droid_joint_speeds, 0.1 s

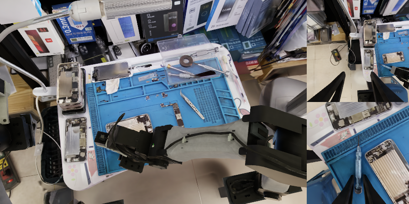R joints 66 105 56 -14 2 2, 167 117 12, 20 40 -89, 89 -46 0, 22. L joints 29 63 66 -68 17 31, 233 330 214, 49 -5 -87, -9 -100 1, 60. Camera 8 65 780, 36 -7 -93, -20 -98 0

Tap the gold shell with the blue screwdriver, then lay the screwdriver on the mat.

[-0.04, -0.41, 0.19, -0.53, -0.02, -0.02, 0.76, 0.00, 0.00, 0.00, 0.00, 0.00, 0.00, 0.35]
